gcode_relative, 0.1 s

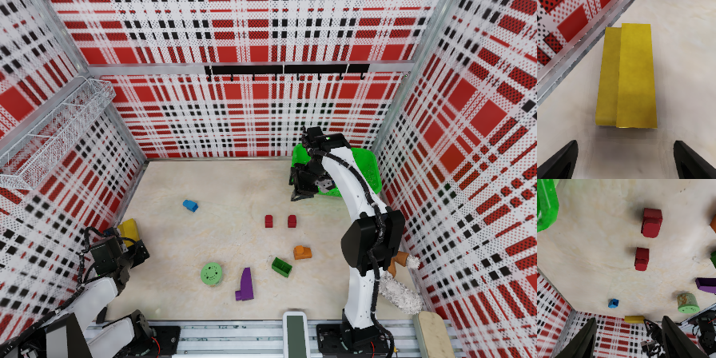R 397 -151 202, 9 39 -91, -99 -6 -13, 57. L 254 433 40, 62 37 -69, 52 -86 0, 83. Camera -52 -69 805, 64 0 -77, -1 -100 -1

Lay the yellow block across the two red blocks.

T1 G91 G1 X0.0 Y0.0 Z0.0 A0.0 B0.0 C0.0 S56.4
T2 G91 G1 X1.5 Y1.9 Z-2.6 A0.0 B0.2 C0.0 S83.8
